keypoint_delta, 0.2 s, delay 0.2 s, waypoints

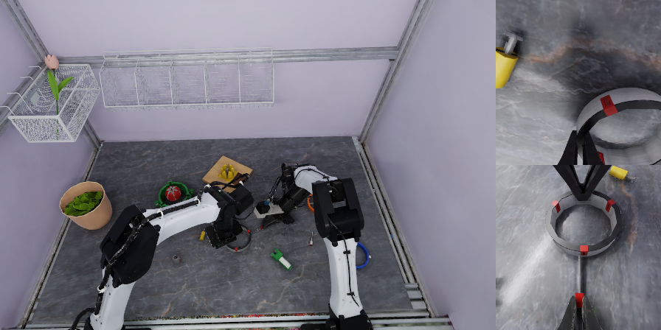R 51 870 440, -65 67 -36, -46 2 89, 7. L -77 865 379, -1 100 0, 89 1 46, 7. Camera 888, 0 78 63, 100 1 0

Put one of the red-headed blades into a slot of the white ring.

R493492502499504509505503496 L500500500495499497507500503
